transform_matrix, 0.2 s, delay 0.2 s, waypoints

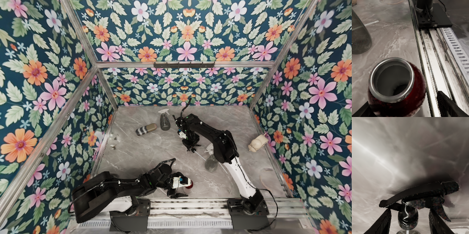R 343 -38 33, -15 -15 -98, 68 -73 0, 49. L 83 17 69, -6 -86 -51, -100 8 -1, 74. Camera -113 69 903, 64 0 -77, -1 -100 0
right matrix: 0.718 0.679 -0.153 0.343 0.663 -0.734 -0.147 -0.038 -0.212 0.004 -0.977 0.033; gripper: 0.049
left matrix: -0.046 -0.997 -0.064 0.083 -0.508 0.079 -0.857 0.017 0.860 -0.007 -0.511 0.069; gripper: 0.074

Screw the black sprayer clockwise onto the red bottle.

right matrix: 0.716 0.678 -0.162 0.343 0.662 -0.735 -0.150 -0.039 -0.221 0.000 -0.975 0.023; gripper: 0.025
left matrix: -0.036 -0.999 -0.033 0.088 -0.478 0.046 -0.877 0.014 0.878 -0.015 -0.479 0.077; gripper: 0.051
